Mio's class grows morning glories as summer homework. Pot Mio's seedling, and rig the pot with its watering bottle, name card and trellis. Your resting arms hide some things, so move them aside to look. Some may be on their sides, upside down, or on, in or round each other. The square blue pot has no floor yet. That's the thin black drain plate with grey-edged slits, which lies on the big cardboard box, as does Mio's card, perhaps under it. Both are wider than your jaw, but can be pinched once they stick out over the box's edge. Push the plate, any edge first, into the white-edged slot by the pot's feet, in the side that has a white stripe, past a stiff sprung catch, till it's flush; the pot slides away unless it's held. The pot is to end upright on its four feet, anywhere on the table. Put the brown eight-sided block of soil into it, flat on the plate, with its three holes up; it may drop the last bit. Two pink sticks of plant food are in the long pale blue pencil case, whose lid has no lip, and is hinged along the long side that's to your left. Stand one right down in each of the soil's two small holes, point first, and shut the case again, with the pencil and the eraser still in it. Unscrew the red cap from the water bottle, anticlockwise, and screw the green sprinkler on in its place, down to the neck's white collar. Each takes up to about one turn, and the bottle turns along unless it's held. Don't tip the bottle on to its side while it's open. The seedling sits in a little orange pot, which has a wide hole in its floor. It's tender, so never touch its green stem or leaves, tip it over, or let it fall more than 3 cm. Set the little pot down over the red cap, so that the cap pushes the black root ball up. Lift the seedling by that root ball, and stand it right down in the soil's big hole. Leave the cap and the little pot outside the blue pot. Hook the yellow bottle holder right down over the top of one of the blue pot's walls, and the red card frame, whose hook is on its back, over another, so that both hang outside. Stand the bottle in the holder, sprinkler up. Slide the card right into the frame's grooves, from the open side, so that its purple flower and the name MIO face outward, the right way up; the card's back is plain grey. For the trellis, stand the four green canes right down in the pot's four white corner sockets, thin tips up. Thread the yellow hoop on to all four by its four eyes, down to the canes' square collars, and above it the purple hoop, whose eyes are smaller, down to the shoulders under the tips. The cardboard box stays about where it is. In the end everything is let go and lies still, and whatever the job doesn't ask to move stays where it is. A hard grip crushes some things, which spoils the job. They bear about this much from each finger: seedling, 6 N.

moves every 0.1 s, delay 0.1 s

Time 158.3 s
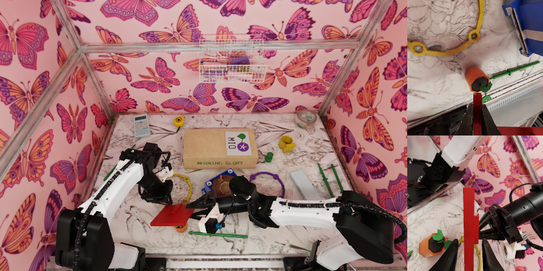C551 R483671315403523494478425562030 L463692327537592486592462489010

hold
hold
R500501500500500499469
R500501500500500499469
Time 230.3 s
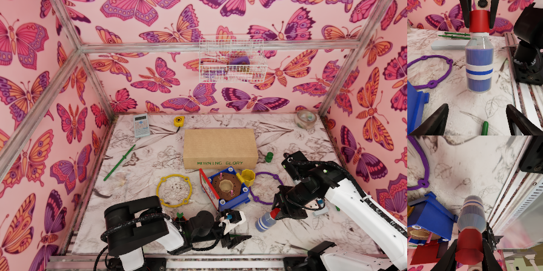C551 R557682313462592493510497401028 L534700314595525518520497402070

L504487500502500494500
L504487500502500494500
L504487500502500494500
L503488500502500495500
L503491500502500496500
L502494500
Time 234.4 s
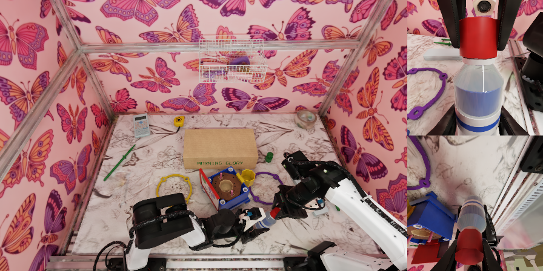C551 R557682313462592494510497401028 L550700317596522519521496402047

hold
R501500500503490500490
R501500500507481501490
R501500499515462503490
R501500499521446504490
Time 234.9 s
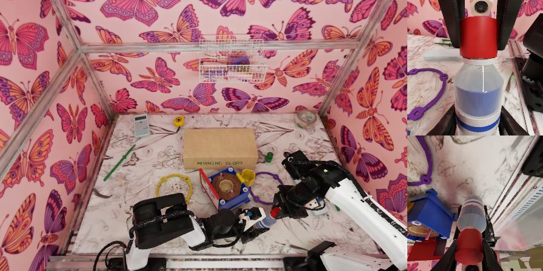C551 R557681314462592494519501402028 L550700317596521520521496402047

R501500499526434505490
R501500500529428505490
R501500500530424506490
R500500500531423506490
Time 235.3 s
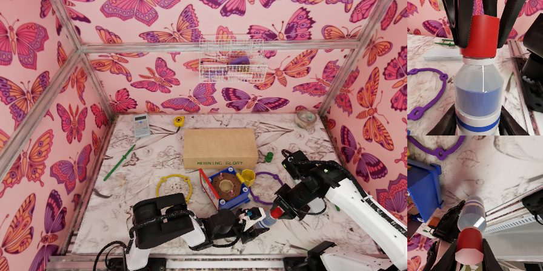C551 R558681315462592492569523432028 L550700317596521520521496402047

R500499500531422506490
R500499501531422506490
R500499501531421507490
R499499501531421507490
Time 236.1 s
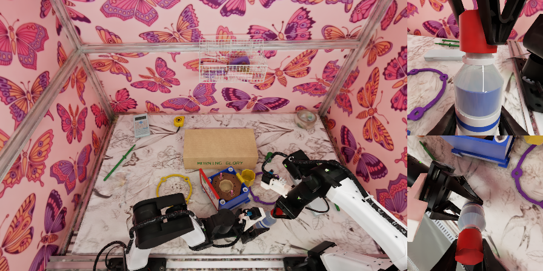C551 R556680317465593491561530573028 L550700317596521520521496402047

R498499500531421507490
R498499500530421508490
R498498500530421508490
R498498499530422508490
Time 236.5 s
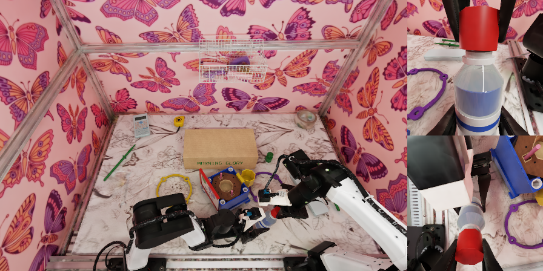C551 R554679317466594493492505600028 L550700317596521520521496402047

R498499499525434507490
R498499498520446505490
R498500498512464504490
R498500498506479503490
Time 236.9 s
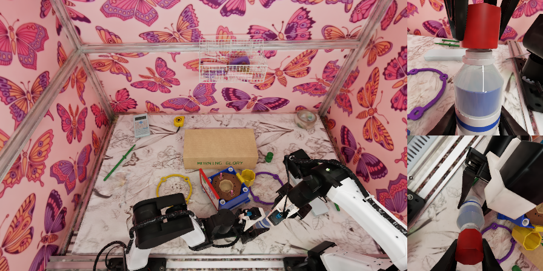C551 R554679316466594494437482575028 L550700317596521520521496402047

R498500498502488502490
R498500498500494502490
R498500498499496502490
R498500498
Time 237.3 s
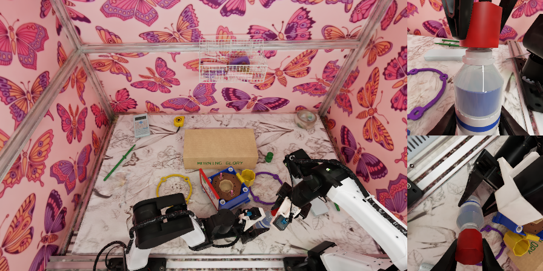C551 R554678316466594494428477565028 L550700317596521520521496402047

R498501498
R498500498
R498500498
R498500498
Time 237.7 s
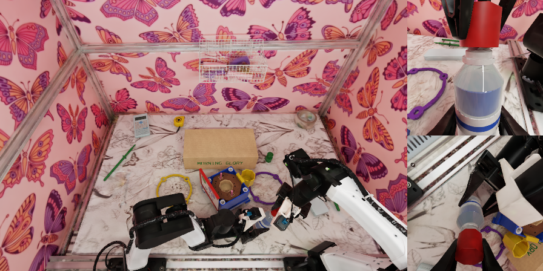C551 R554679316466594493426477564028 L550700317596521520521496402047

R498500498
R498500498
R498500498
R498500498499501501522
R498500498499500501522
R499500498499500501520
R503502500 L501494501
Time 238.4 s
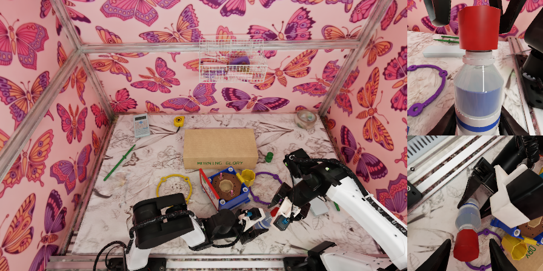C551 R552678315462592492427476564049 L550702317595524519521496402047

R505503501501501496500 L502490501502500496490
R505503501501501496500 L502490501502500496490
R505503502497510495500 L502491501502500496490
R506503502493520495500 L502491501502500496490
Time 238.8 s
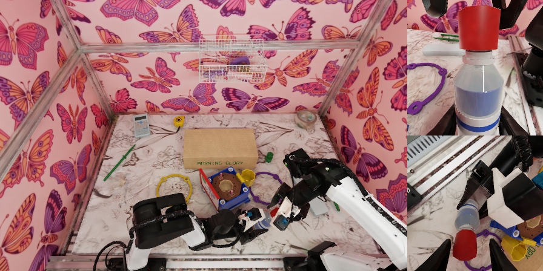C551 R552678315462592491428476565049 L550702317595525519521496402047

R505502502485538494500 L502492501502500497490
R504502501479553493500 L501495501
R504502501474565492500 L500498501
R504502501471571491500 L500499500
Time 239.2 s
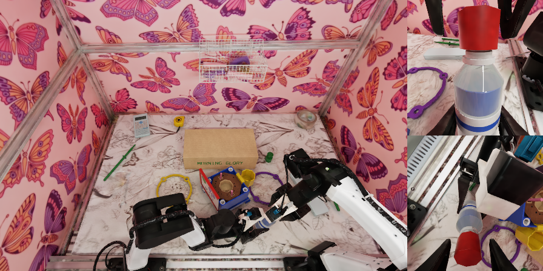C551 R553678316462592491454490588049 L550701317596522520521496402047

R504502501470574491500
R503502501469575491500
R503502501469576492500
R503502501469577492500
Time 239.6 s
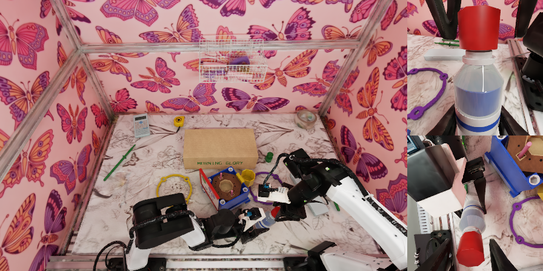C551 R554679317462592491513515598049 L550700317596521520521497402047

R503502501469577492500
R503502501469576492500
R503502501469576492500
R503502501469576492500
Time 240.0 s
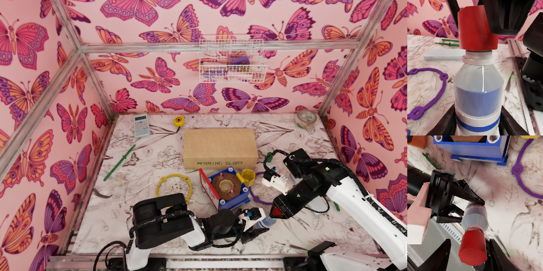C551 R555679318461592490574537556049 L550700317596521520521497402047

R503502501469576492500
R503502501469576492500
R503502501469576492500
R503502502469577491500
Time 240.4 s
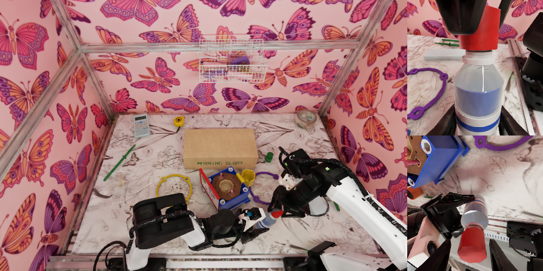C551 R557680316460591490591537480049 L550700317596521520521497402047

R503502502470576491500
R503502502470576492500
R503502502475564493500
R503502502480553493500
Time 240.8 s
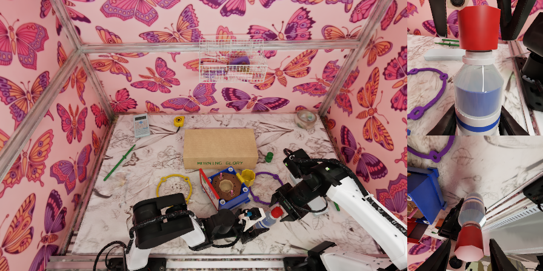C551 R557680314460591491553515416049 L550700317596521520521497402047

R502502502487534495500
R503502502493520496500
R503502503497510497500
R503502502500505498500
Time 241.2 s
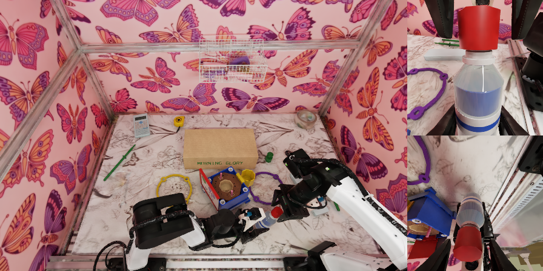C551 R557680313460592492513497401049 L550700317596521520521497402047

R503502502501503498500
R503502502
R503502502
R502502502
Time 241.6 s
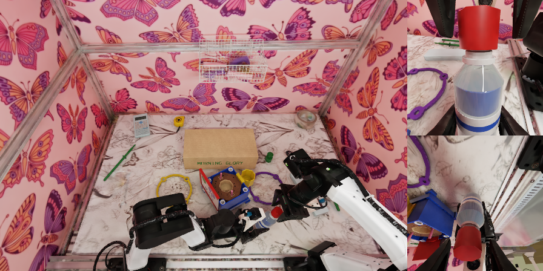C551 R557679313461592493510496401049 L550700317596521520521497402047

R501502501
R501502501
hold
hold
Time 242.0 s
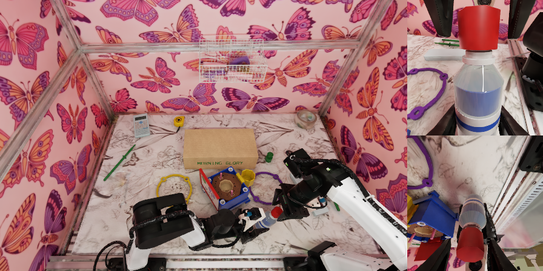C551 R558680314462592494509498400049 L550700317596521520521497402047

hold
hold
R500500499499499500460
R500500499499499500460
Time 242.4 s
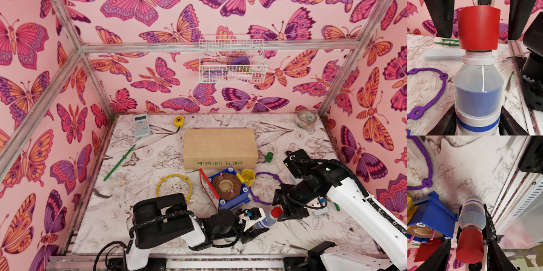C551 R558680314462592494509497400049 L550700317596521520521497402047

R500500499499499500469
R499500499499499500472
R499500500500499500472
R500500500499500500472
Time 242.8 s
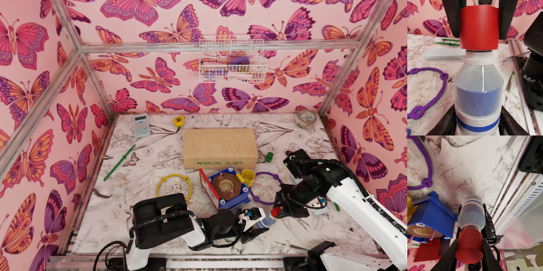C551 R558680314462592494509497400028 L550700317596522520521497402047

R500499500503491501490
R500499500507481501490
R500498499515462503490
R500497499521447504490
R500497500526435505490 L501498500
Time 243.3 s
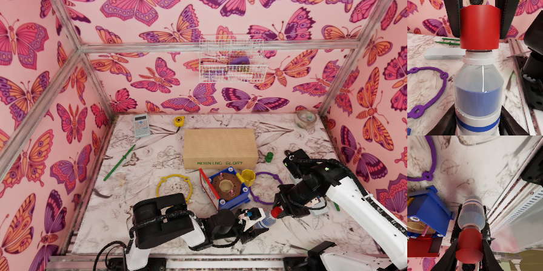C551 R558680314462592493524502403028 L550701317595522520521497402047

R500496500529429506490 L501498500
R501496500530426506490 L501498500
R500495500531424507490 L501497500
R500494500531423507490 L501497501
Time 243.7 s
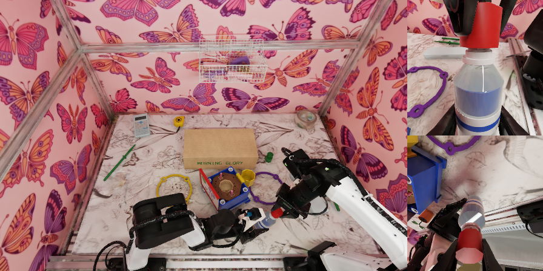C551 R558681315462592492575525439028 L550701317595523520521497402047

R500494500531423507490 L501497501
R500494500531423507490 L501496501
R500493501532423507490 L501497501
R500493501532423508490 L501497501
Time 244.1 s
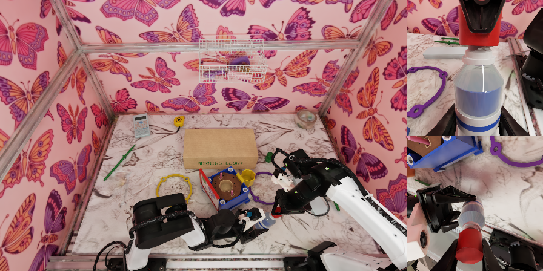C551 R558680317464593490590538524028 L550701317595523519520497402047

R500493501531423508490 L501497501
R500493501531423508490 L501497501
R499493501531423508490 L501497500
R499493501531423508490 L501497500
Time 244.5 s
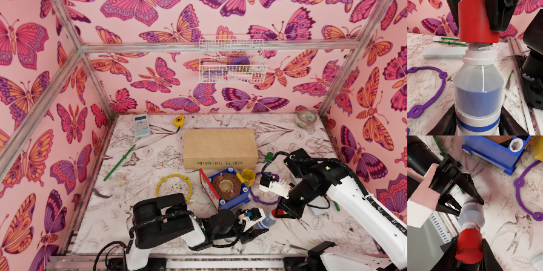C551 R556679318465593490544526586028 L550701317596522519520497402047

R499493500531423508490 L501498501
R499493500531423508490 L501498500
R499494501531424508490
R500494501526436507490
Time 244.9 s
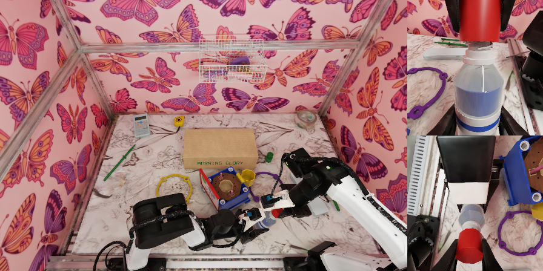C551 R555678317465593491472499596028 L550701317596522519520497402047

R500494500521448506490
R503489498513467504490
R505485496506481502490
R507481497502491501490
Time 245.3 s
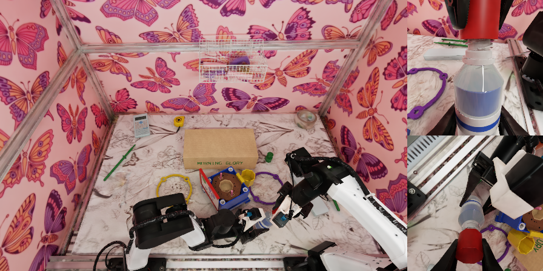C551 R555677315465593492431480569028 L550701317596522519520497402047

R507480497500495500490
R504486499500498501490
R502491500
R501495499
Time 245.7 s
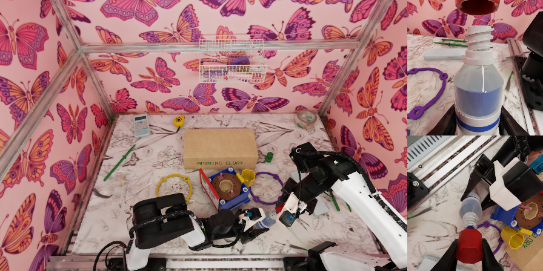C551 R556672316465593493427478565028 L550700317596522519520497402047

R500496499
R499495499
R499495499
R499495499
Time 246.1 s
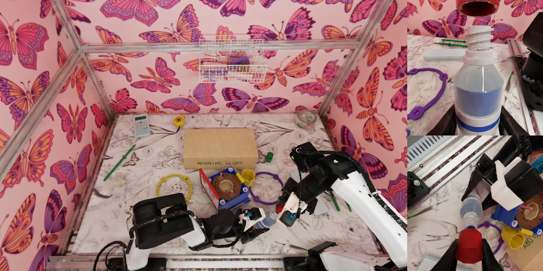C551 R556672316465594492426478564028 L550700317596521519520497402047

R499495499
R499496499
R499498498
R499499498
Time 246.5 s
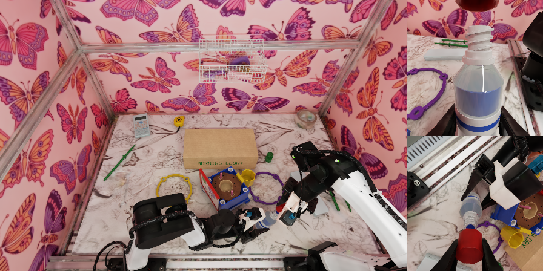C551 R556671316465594493426478564028 L550700317596521519521497402047

R499499499
hold
hold
hold
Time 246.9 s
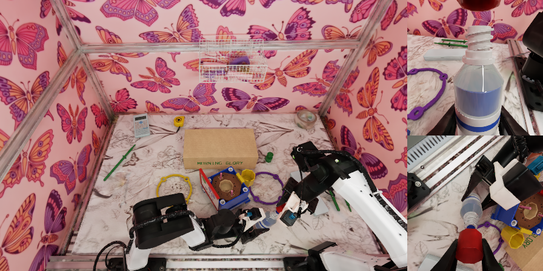C551 R556671316465593492427478564028 L550700317596521519520497402047

hold
hold
R501495501502503501490
R502491501503507502490
R506481502506515505490
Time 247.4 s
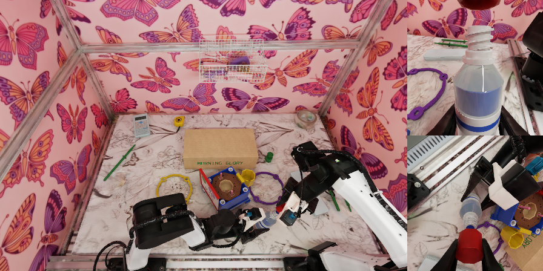C551 R556671316464593493428477565028 L550700317596521519520497402047

R509472503508523508490
R515467505509530508490
R518467506509535508490
R523475506506539505490
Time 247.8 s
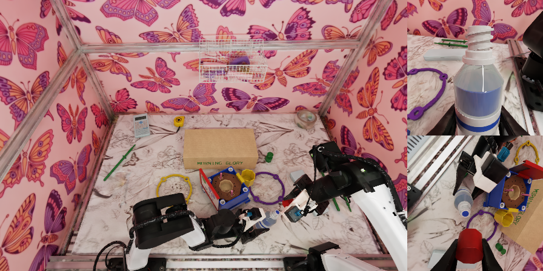C551 R560662317458590512447465577028 L550700317596521519520497402047

R527482507504542503490
R532492506500544499490
R537500507498545495490
R535506506496540494490
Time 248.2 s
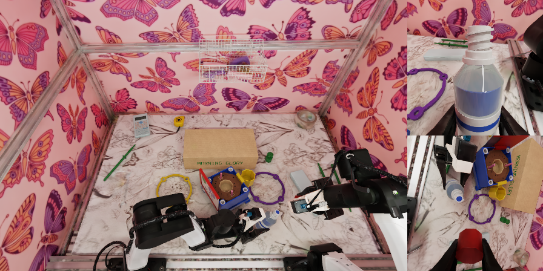C551 R568655317463588531483461590028 L550700317596521519520497402047

R531509505496535495490
R523509505497526496490
R517510505498519497490
R522517505497522493490
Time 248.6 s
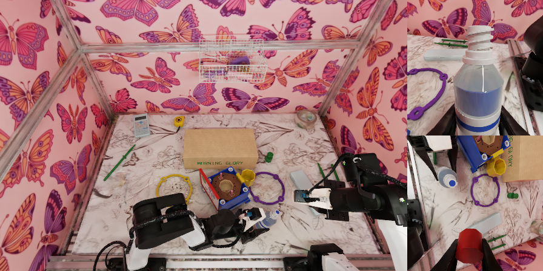C551 R575657318475590536511466593028 L550700317596521519520497402047

R530523505496528490490
R532536508494532488490
R530544511494535488490
R514552514493528491490
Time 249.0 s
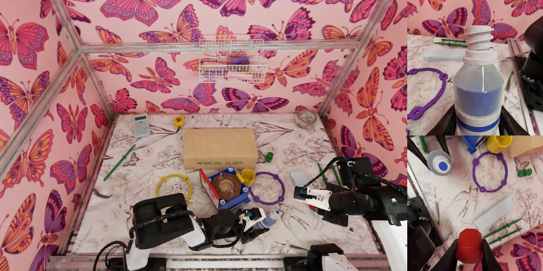C551 R582665317489595531531474591028 L550700317596522519520497402047

R500554517493522494490
R487554519494514498490
R479556520493510500490
R476556521494507501490
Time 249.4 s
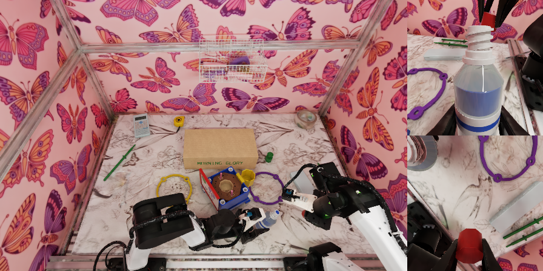C551 R581684317498599515545487588028 L550700317596522519520497402047

R474556521495505501490
R476552518496504501490
R478548514497503501490
R486540512500502501490
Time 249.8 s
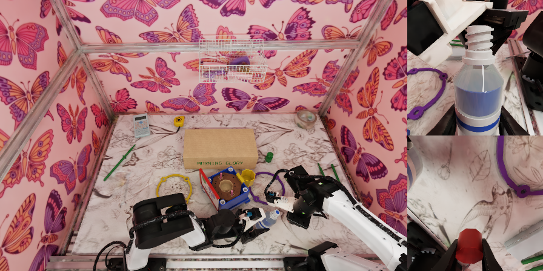C551 R574702320499600501548500588028 L550700317596522519520497402047

R492534510502502500490
R497527507503501500490
R498524505503500500490
R500517501502499499490
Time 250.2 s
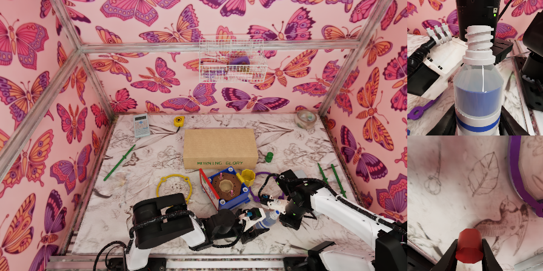C551 R572712321499600498550502586028 L550700317596522519520497402047

R502511497500499498490
R502507498
R502506497
R502506498
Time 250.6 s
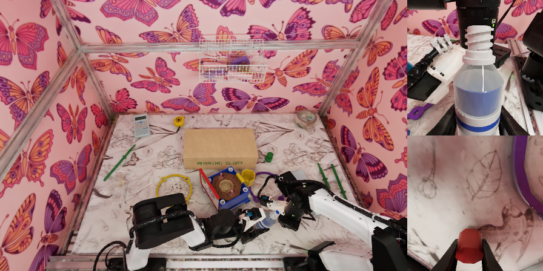C551 R572714321499600498551502586028 L550700317596522519520497402047

R502505498
R502505498
R502505498
R502505498
R502504499
R502502501
R502501501
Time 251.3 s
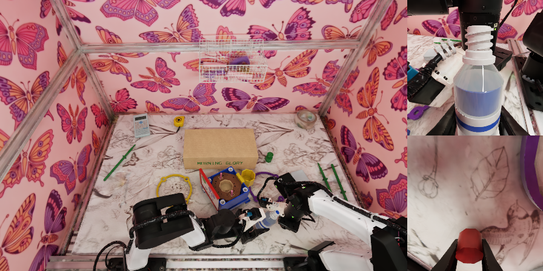C551 R572715320500600497550503587028 L550700317596522519520497402047

R502501501
R502501501
R502501501
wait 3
R502501500
R502501500
R502501499500500499523
R502501500500500499523
R502501500500500499521
R499497501
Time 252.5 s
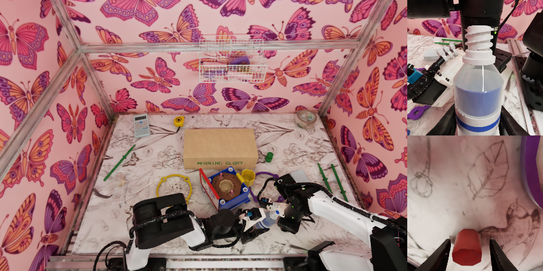C551 R573716320502600498550501587050 L550700317596522519520497402047

R497497501
R497497501
R499491498499500501500
R500485495498500500500
R504474493497502500500
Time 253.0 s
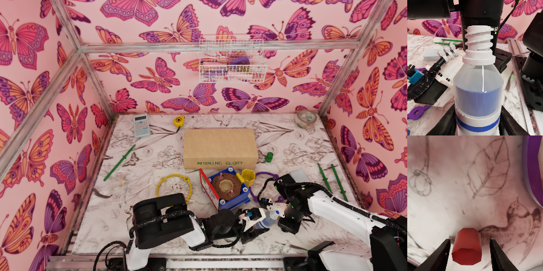C551 R573716320502600498550501587050 L550700317596522519520497402047

R507466492496505500500
R510473497498509501500
R511485502500512502500
R511495504500512502500
